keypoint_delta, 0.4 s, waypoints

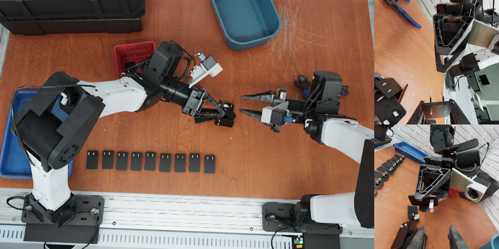R 156 738 252, -97 16 19, 8 -51 85, 31. L 90 756 242, 91 26 -33, 4 -84 -54, 28. Camera 855, 2 96 26, 100 -2 0

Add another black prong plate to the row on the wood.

R493501503498486497497491489 L498500502501485505507476495
